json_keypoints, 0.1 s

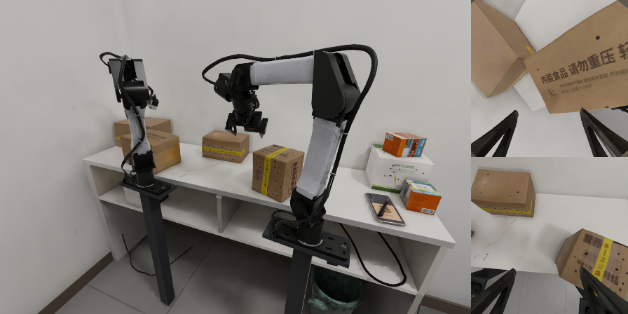R 186 -40 218, 60 11 -79, 17 -98 0, 92. L 159 518 212, 26 23 -94, -51 -79 -33, 92. Camera -501 -345 451, 81 42 -40, 46 -89 0
{"right": {"points": [114.4, -53.1, 313.5, 176.4, 14.8, 218.3, 195.9, -95.3, 218.1]}, "left": {"points": [128.1, 491.2, 324.3, 131.0, 474.2, 193.1, 187.9, 562.7, 230.3]}}

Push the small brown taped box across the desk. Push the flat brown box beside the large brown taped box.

{"right": {"points": [98.0, -69.2, 311.4, 162.7, -3.9, 216.1, 177.1, -114.8, 215.5]}, "left": {"points": [104.7, 485.3, 325.2, 110.6, 463.2, 194.8, 164.4, 554.9, 229.6]}}
